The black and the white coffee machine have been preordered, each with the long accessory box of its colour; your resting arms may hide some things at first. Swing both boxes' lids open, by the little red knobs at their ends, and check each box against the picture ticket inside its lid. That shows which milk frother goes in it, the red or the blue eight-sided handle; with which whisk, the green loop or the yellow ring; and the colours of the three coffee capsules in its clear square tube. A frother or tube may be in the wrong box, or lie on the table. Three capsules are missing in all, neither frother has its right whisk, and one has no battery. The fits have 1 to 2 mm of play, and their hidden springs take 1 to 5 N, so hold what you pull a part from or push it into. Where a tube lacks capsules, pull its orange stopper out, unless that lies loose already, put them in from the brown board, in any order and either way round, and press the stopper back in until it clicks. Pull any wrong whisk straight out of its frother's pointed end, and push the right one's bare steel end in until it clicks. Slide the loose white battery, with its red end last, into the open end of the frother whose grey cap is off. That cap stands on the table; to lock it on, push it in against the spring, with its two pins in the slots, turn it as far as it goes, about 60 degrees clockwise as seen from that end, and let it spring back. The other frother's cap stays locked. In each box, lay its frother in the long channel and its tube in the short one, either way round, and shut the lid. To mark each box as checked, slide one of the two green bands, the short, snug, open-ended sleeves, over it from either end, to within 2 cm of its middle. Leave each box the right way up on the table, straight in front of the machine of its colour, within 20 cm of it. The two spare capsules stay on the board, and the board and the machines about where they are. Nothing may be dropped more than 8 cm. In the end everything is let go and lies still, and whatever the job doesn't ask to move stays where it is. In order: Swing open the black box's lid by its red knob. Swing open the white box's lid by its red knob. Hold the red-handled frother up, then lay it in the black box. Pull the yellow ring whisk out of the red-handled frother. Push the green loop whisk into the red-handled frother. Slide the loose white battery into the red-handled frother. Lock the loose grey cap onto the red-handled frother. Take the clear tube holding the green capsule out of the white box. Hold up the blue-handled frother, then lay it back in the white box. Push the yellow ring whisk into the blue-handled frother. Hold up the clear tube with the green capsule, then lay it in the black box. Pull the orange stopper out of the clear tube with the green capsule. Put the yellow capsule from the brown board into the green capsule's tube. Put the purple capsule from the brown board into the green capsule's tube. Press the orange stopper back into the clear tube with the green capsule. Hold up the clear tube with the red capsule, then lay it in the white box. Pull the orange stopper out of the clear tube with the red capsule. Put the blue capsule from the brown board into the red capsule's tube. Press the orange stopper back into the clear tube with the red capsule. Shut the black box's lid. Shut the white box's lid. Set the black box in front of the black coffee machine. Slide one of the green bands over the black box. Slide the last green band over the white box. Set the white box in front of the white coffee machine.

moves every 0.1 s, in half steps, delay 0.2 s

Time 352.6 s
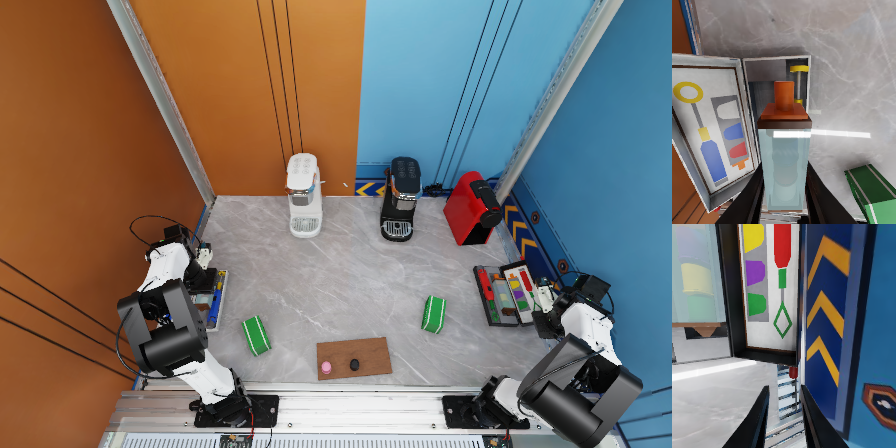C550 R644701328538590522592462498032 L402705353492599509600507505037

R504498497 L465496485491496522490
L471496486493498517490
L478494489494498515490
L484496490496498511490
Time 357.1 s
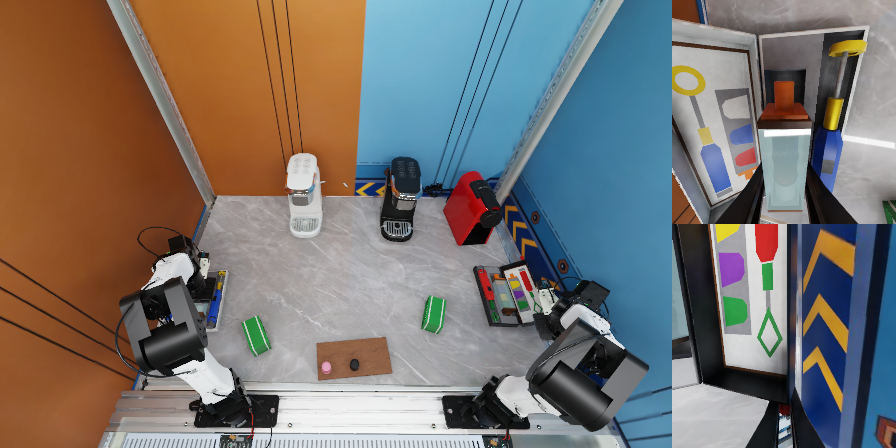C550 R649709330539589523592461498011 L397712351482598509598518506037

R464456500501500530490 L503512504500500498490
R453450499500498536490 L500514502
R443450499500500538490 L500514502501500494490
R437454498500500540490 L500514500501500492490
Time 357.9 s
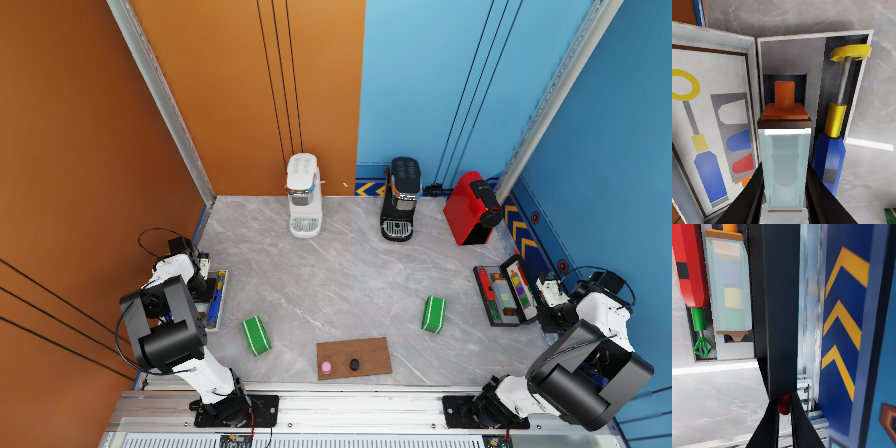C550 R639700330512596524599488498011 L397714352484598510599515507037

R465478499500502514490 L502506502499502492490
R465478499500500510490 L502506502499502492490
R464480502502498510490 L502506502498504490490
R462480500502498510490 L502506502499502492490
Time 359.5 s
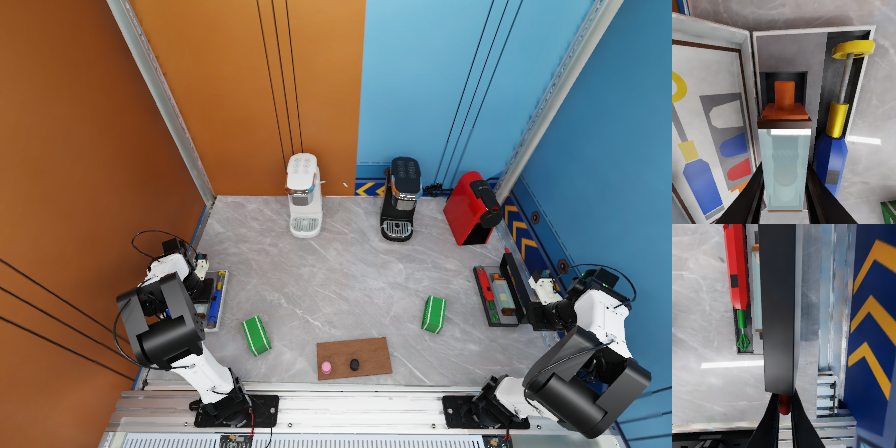C550 R630697330502597524600499497011 L397715352490599510599509507037

R503496504 L500506498
R505496503 L500506498
R505498505 L500506500
R505498505 L500506498
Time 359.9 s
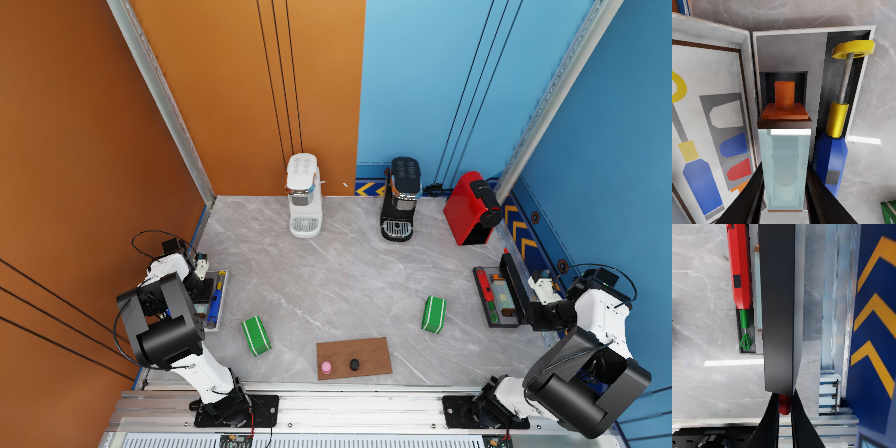C550 R629697330501597524600500497011 L397715352490599510599509507037

R505498505 L500506498
R505498505 L500506498
R505498505 L500506500
R503498504 L500506498
L500506498
R490504502 L500506498500500500514
R478510503 L500506498500500500508
R466518503 L500506498500500500507
R461528498 L503506495
R463536496498506500490 L503480493
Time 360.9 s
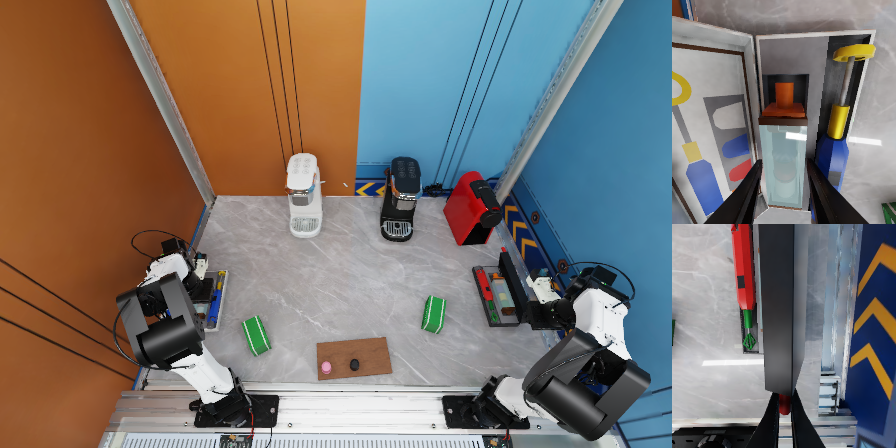C550 R626697331501597525600499500011 L397714352490599511599509507044

R467538495498508498490 L505452493
R471538495497508494490 L500426486499500506500
R475538494499506494490 L491400481502500514500
R483534495499506492490 L490402475505500515500
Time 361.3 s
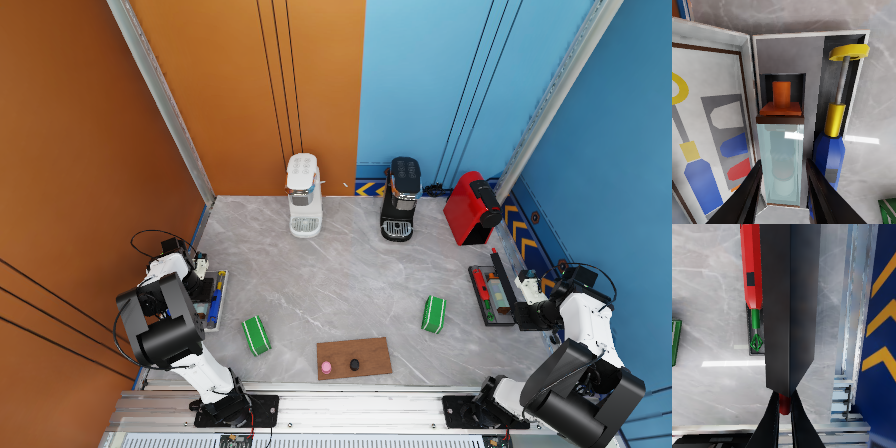C550 R620700331503597525600497500011 L397711352491599511599508506044

R487538494497506492490 L474422452505500521500
R491542493497508492490 L458448430506500527500
R493544493496508490490 L448468413505500532500
R499546494496508488490 L439476409505502534500
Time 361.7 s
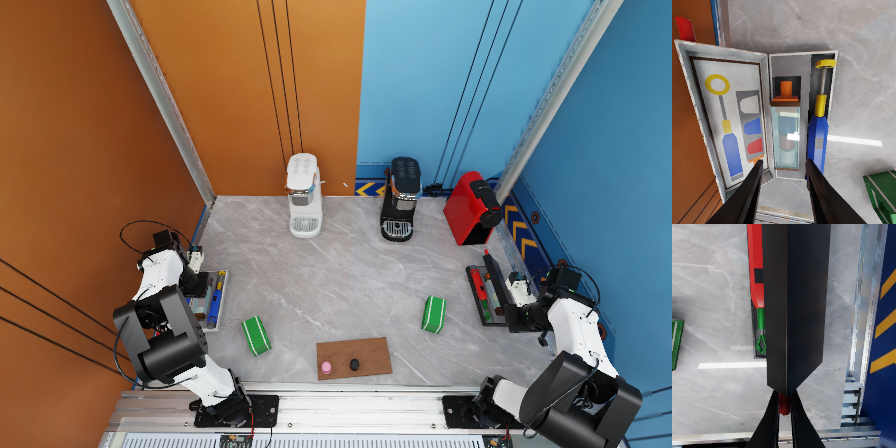C550 R616703331504597526600496501011 L396702347486598515599513506044

R505546493496508486490 L437476423508504535500
R509544494496510486490 L437476437508504535500
R513538494496510486490 L448476452507504533500
R517534493496512486490 L455482463507506531500
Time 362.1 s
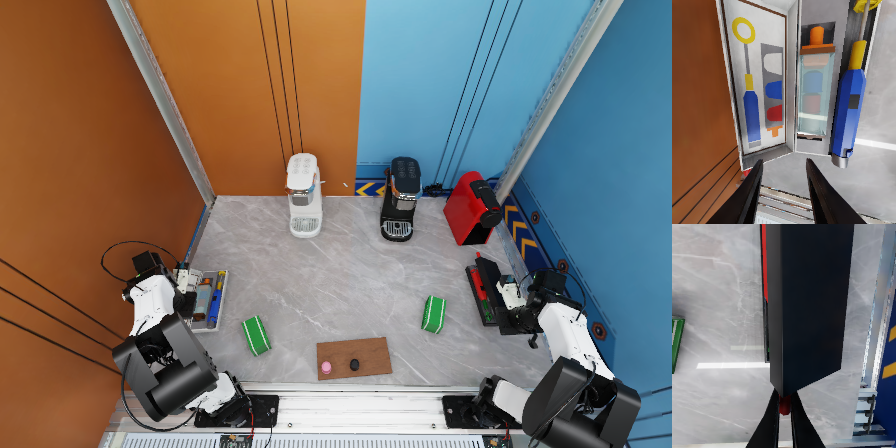C550 R613706331505597526600495502011 L389702334477596518597522507044

R517532493498512486490 L460486468507504529500
R517532493498512486490 L463488472506502527500
R519530493498512486490 L466486477506502525500
R521526493498512486490 L467484481506500523500
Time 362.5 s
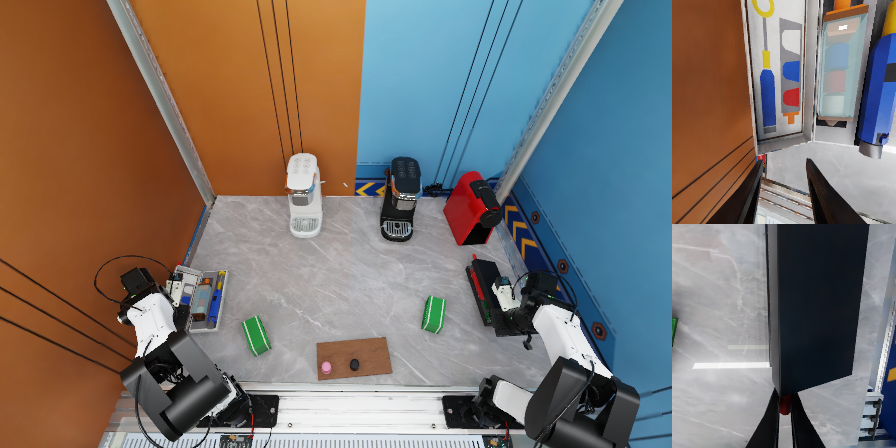C550 R612709331506596526600493503011 L385703329469593521595531505044

R523524492498512486490 L471482482505500521500
R523524492498512486490 L471482484505498521500
R523522492498512486490 L475484482505498521500
R523522492498514486490 L475484482505498519500
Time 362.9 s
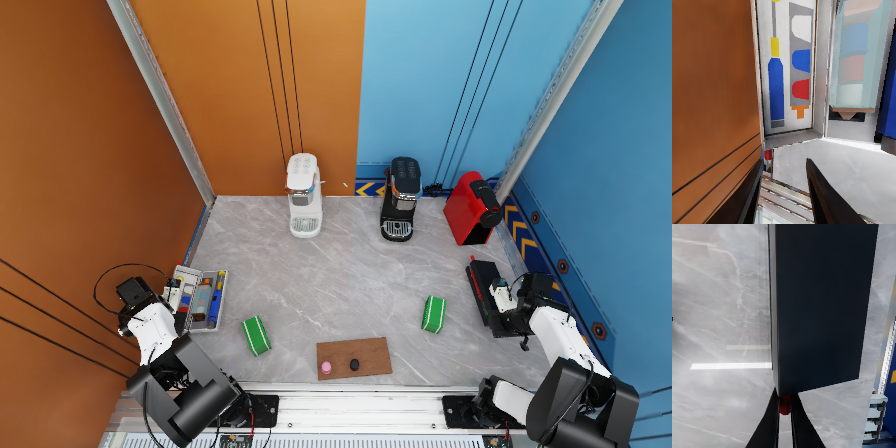C550 R611710331507596526600492503011 L383704326464591523593535505044

R523520492498514488490 L477482485505498517500
R523520494498514488490 L481478493503498516500
R523518492498514488490 L485478496502498514500
R523518492498514488490 L487480496502498512500
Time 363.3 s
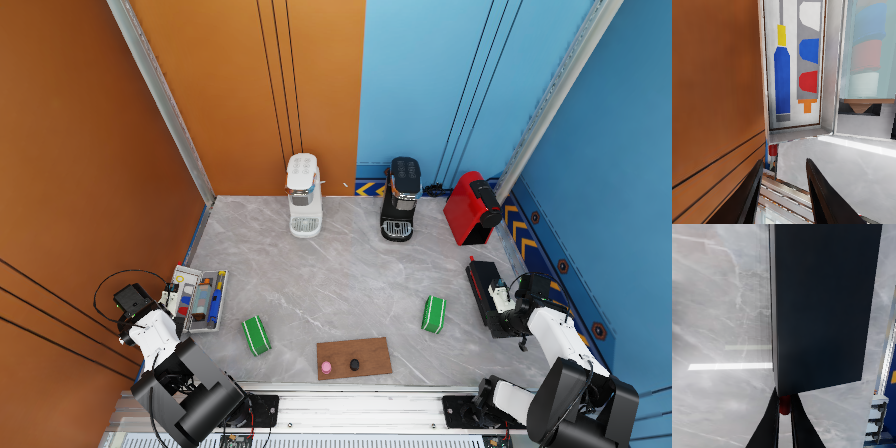C550 R611711331508596526600491503011 L381705324462589524592538505044

R523518494498514488490 L487480494502496512500
R523516492498514488490 L487480496502496512500
R523514494498512490490 L489484496502496510500
R523508494496512490490 L493490495501498506500
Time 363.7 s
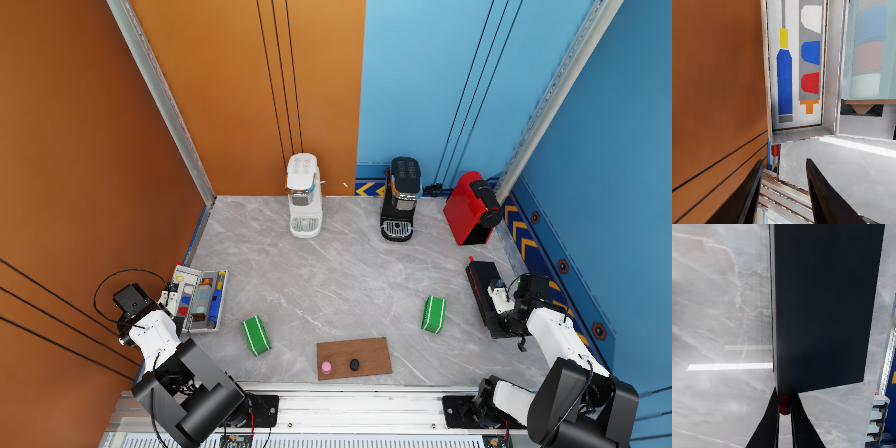C550 R611712331509596526599490503011 L381703325459588525591541505044

R521506495497510492490 L495498497
R515504494497508494490
R509502492498504498490
R503502491
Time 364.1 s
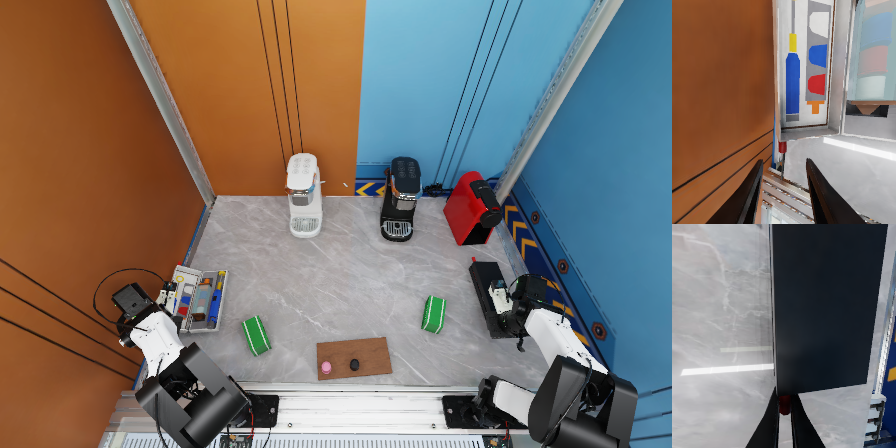C550 R613713332514596526599486499011 L380702325457587525590543506044

R497502492
R495502493
R493502493
R493502493
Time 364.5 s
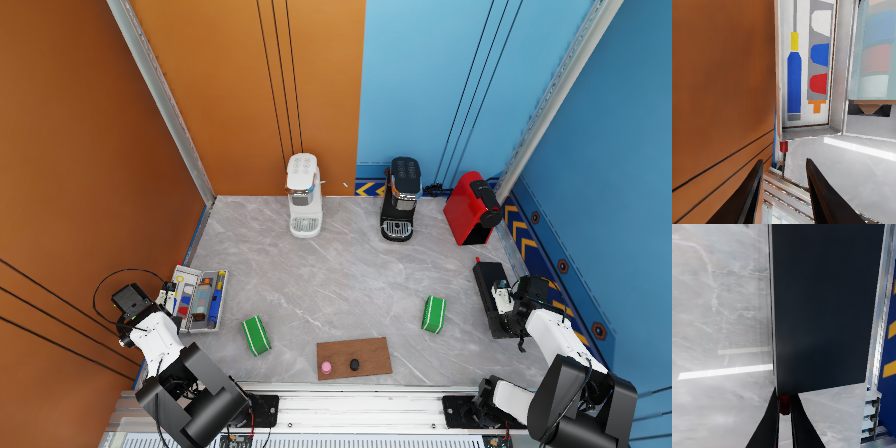C550 R615713331515595526599485498011 L380702324457587525590543506044

R493502493
R493502493
R493502493
R493502493
R493502495
R495502497
R495502497
R495502497
R495502497
R495502497498498502540 L522506500505500493461
R495502497498498502540 L545510501508502485461
R496500501498498502540 L563512502511502478481
R498498511504498499540 L574506504516502475500
R497466509506498499540 L580508507518502471500
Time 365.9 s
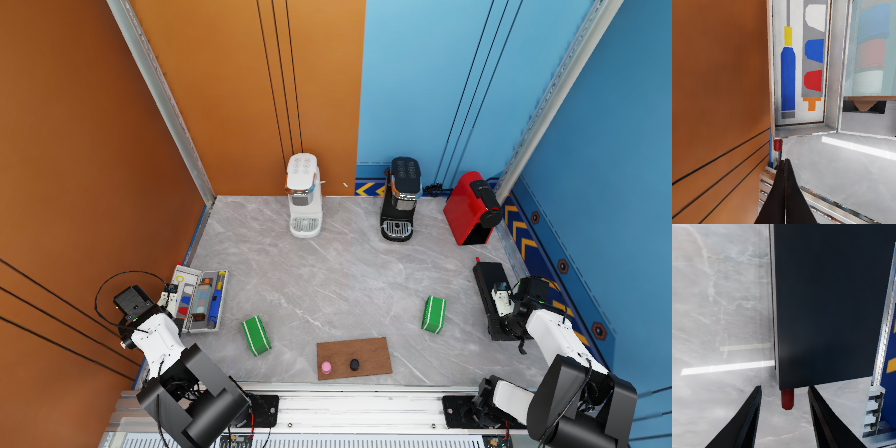C550 R614714329514597522599486497054 L383703323460588526592540507001

R496436503508500499522 L584512507517504469500
R498436502508500497505 L566510506512502474500
R507426517518498499500 L566512506510502474500
R512428524525498504500 L566512506510502474500
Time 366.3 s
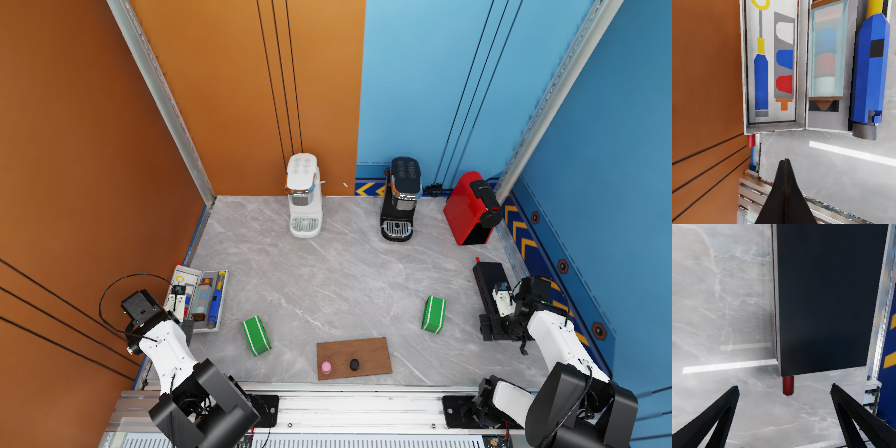C550 R614708329515596525599485497094 L392704324469589533595530508001

R512436526525496506500 L559510505511502478500
R513448542538492508500 L559512505511502478500
R512468551546488509500 L560514507511502480500
R516478560555488511500 L560520509509502480500
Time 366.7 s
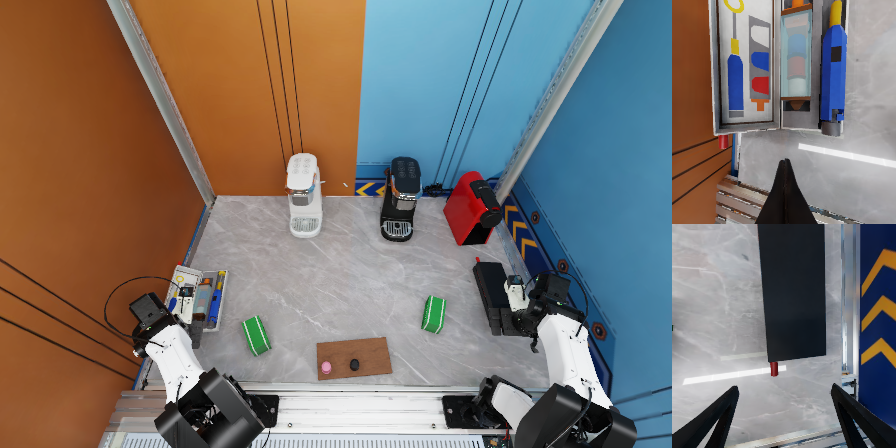C550 R617700330515593534599486494094 L399706324476590537597522509001

R517482568562486510500 L556522509507502483500
R518478576566484508500 L542522511504500487500
R521472580570482505500 L532520513505500491500
R516482572563482502500 L519514515505498495500
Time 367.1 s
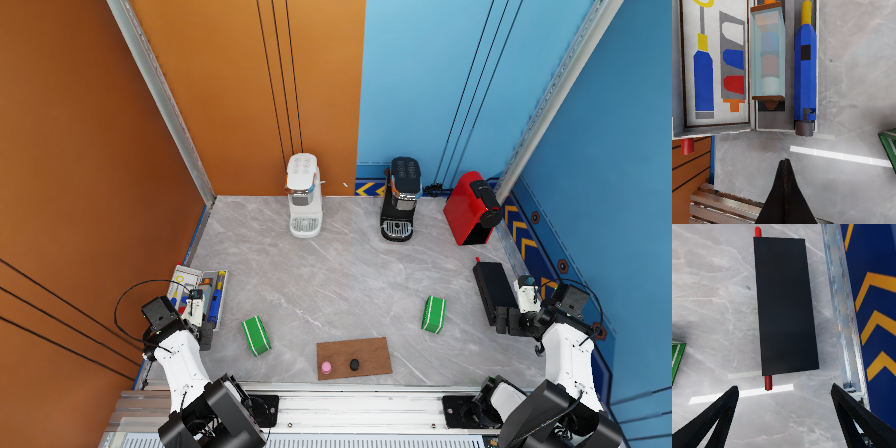C550 R621701335508583556599496490094 L407711325484591538599515507001

R512492563553484500500 L510510513506498497500
R506498552542486497500 L506506511
R509492545536488494500 L506506509
R510482537529490493500 L508504509
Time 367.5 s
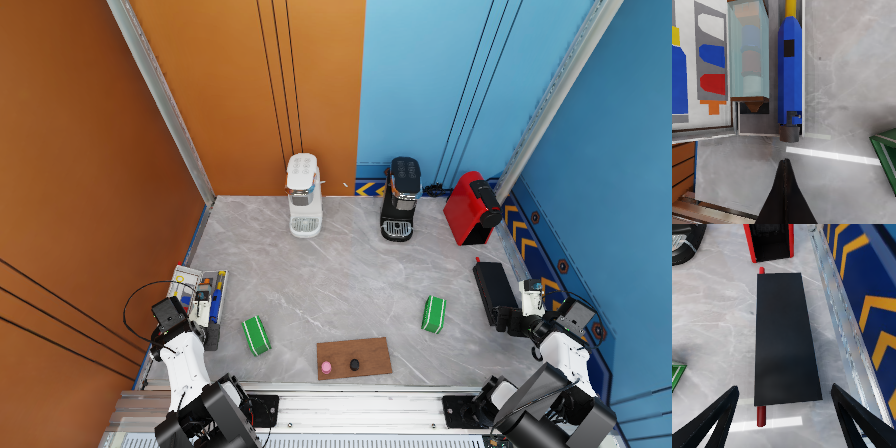C550 R622705340503572570600502494094 L408713326485591539599514508001

R509482531523492494500 L505504507
R506486525519494495500 L503504508
R503496520516494497500 L503506506
R501502516512496498500 L505506505
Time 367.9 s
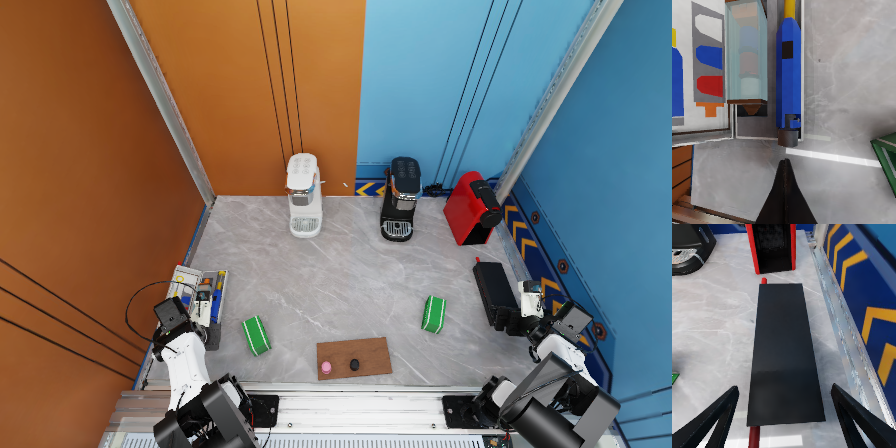C550 R623706342503567574600500495094 L409714327485590540599513508001

R503502516512496498500 L505506505
R503496516512496496500 L505504505
R503492516512496496500 L505502503
R503486516512496496500 L503500504
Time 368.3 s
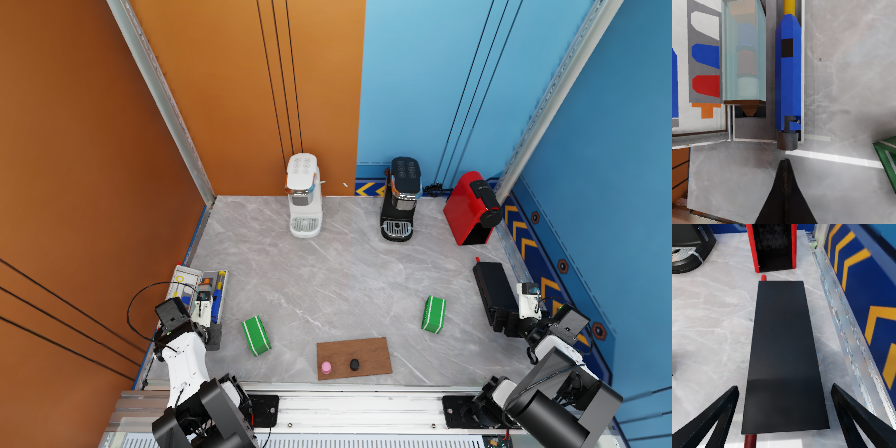C550 R623708342503566575600500495094 L409715327485590540599513508001

R501486516510496498500 L505500503
R500486514510496498500 L505500503
R500488514508496501500 L504500501
R500490512508496501500
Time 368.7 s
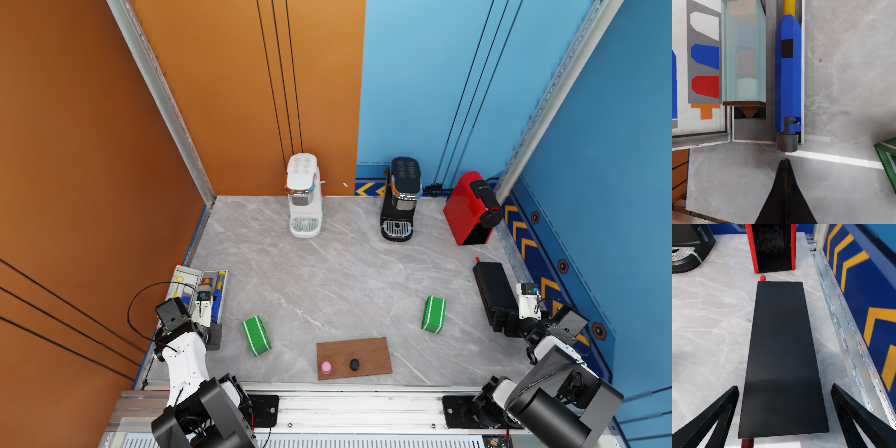C550 R623708343504565576600499496094 L409715327485590540599513508001

R497492509506496501500
R499492506
R500494502
hold
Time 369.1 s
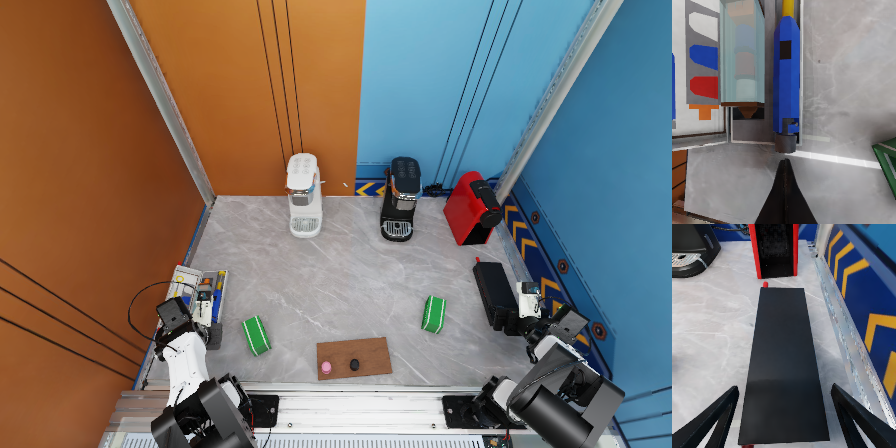C550 R623707344502563578600499498094 L409715327485590540599513508001

hold
hold
hold
R501502504 L501498504
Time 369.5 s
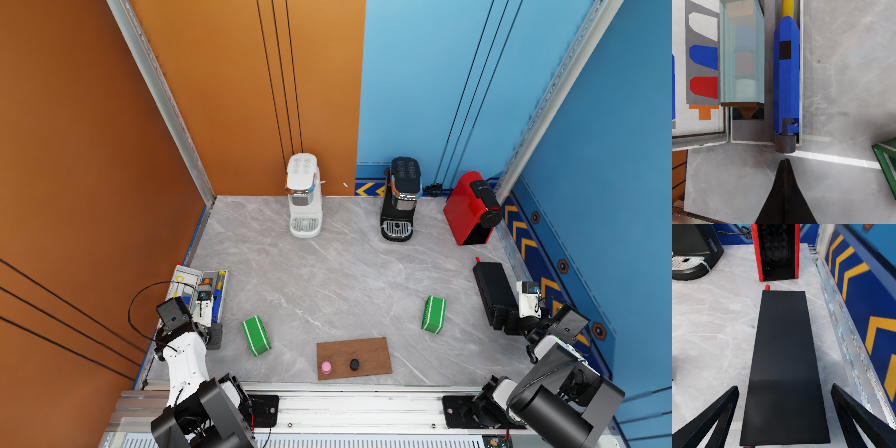C550 R623707344502562578600500498094 L409715327485590541599513508001

R498504511 L501496508
R498514511 L500496512
R499524508 L496494515
R501534504 L493492517
R500538500 L489488520
R502534502 L487484522505498505500
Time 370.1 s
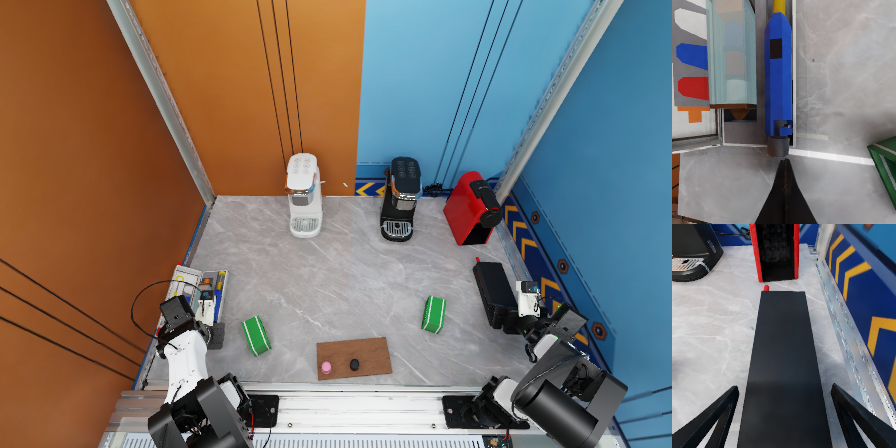C550 R622710345501562578600501498094 L411716328487591539599511507001

R505528503 L485482523505498505500
R505522503499500494500 L485480521505498505500
R505520503499500494500 L485482521505498505500
R502520502 L485482521505498505500
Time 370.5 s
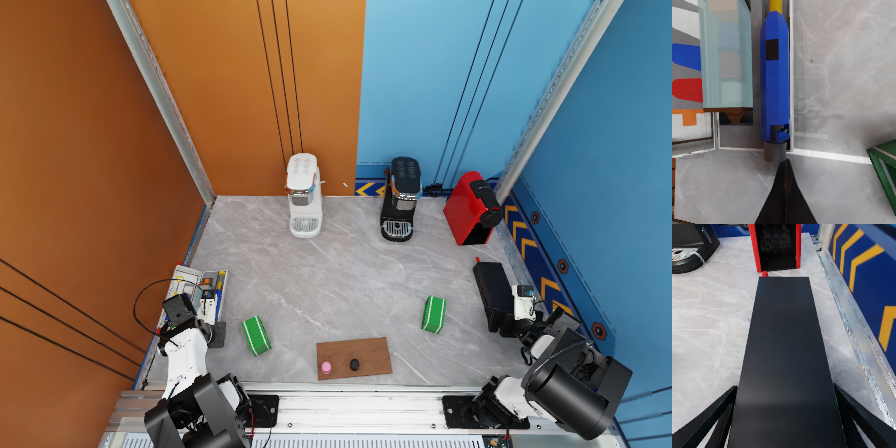C550 R622714345501562578600502498094 L411716329487591538599511507001

R502524500 L487484520505500505500
R500522500 L487484518505498505500
R500516500 L487482518505498505500
R502508500 L486482516505498503500
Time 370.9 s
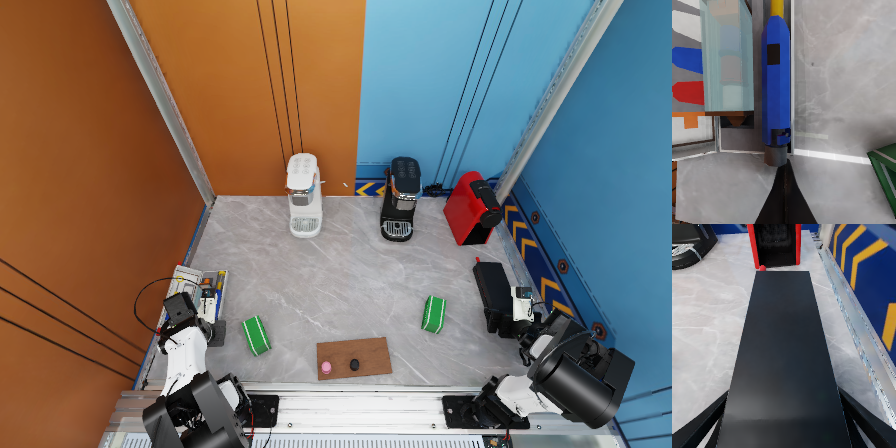C550 R623716345501562578600502498094 L411716330487591538599512507001

R502506500 L486482516505500503500
R500508498 L488486514
R497510496 L493492507
R497510496 L496498503
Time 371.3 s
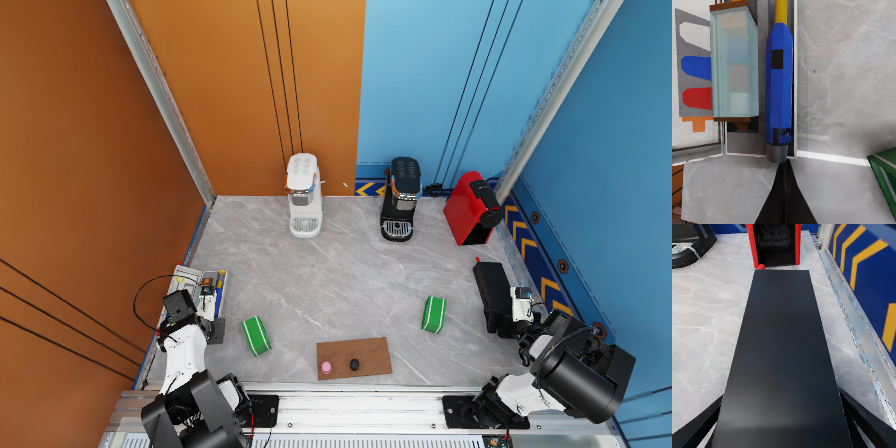C550 R623716345502562579600500498094 L410714332485591540599513507001

R497508496
R500504498
hold
hold
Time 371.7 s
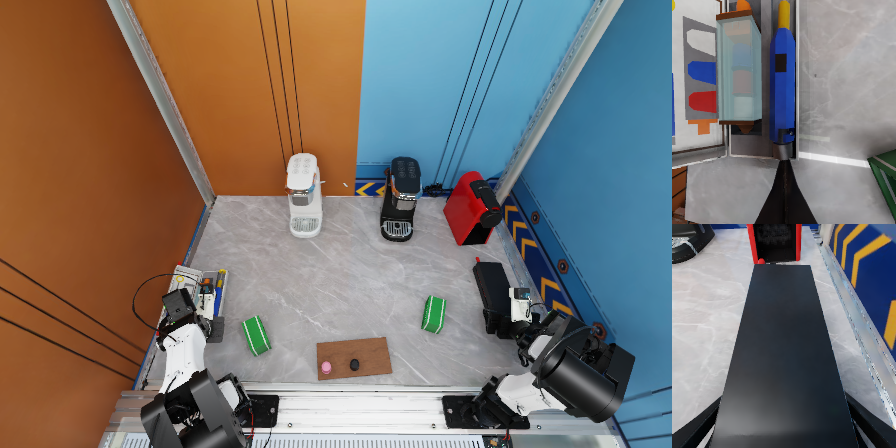C550 R623717345502563578600500497094 L410714332485591540599513507001

hold
hold
hold
hold
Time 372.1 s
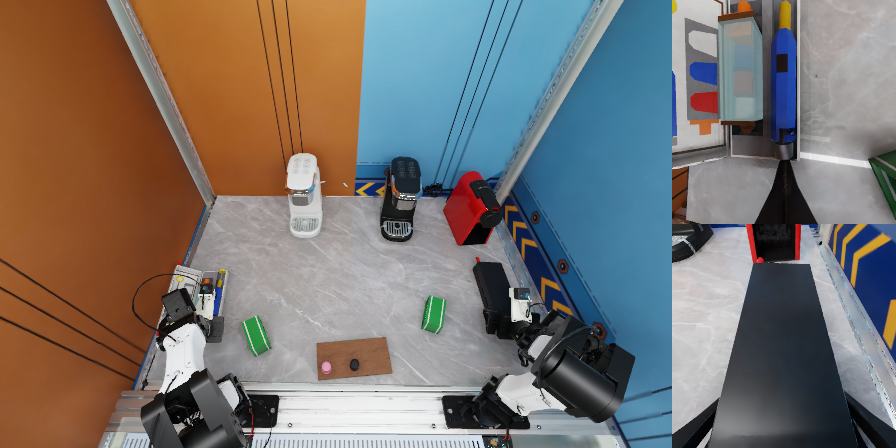C550 R623718345502563578600500497094 L409714332485590540599513507001

L496480488502498500531
L492460477500498500531
L464434467497498507517
L447424460489500510500
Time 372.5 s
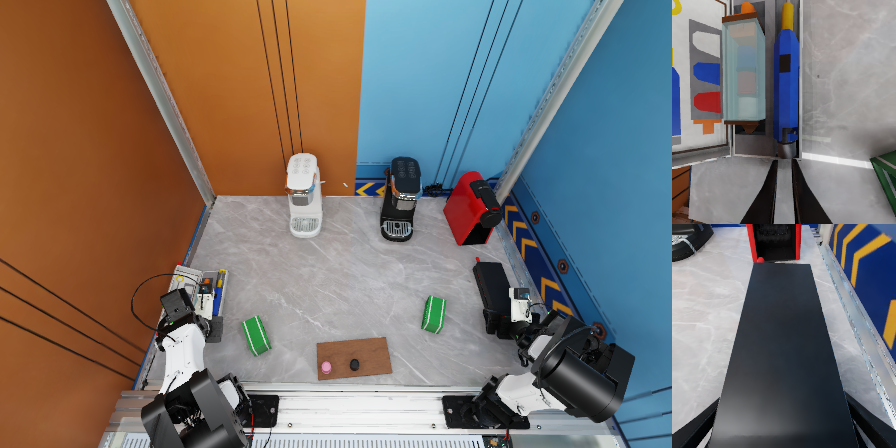C550 R623718345502563578600499497094 L406710331482589542598515510031

L434450458480500515500
L439480461475502518500
L450506464470502517500
L467512469476502514500
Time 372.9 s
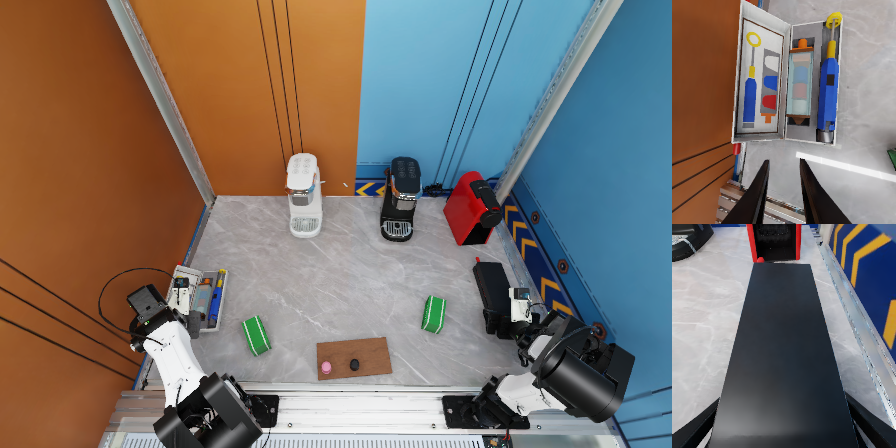C550 R623718345502563578600499497094 L395699329472587540596525512031

L462506478480500515500
L461504484484498517500
L458506489486498516500
L462504490488498516500
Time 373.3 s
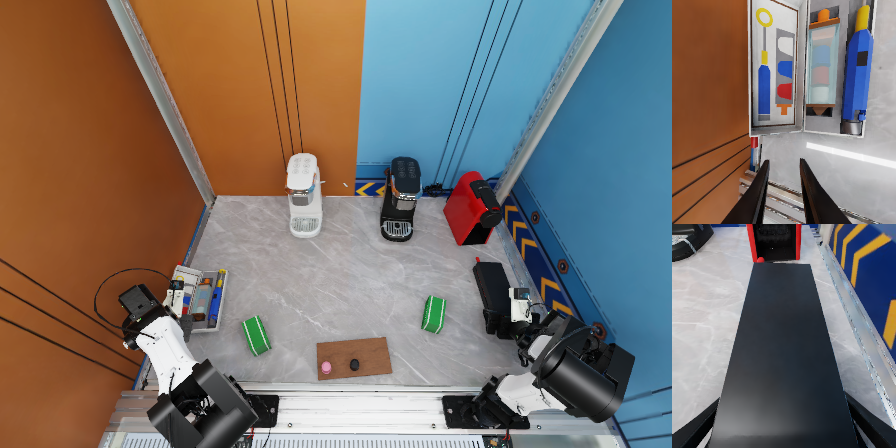C550 R623718345502563578600499497094 L388701326467589531594532508031

L466500491490498514500
L472500492492498511500
L474500492494496511500
L477502494494496511500
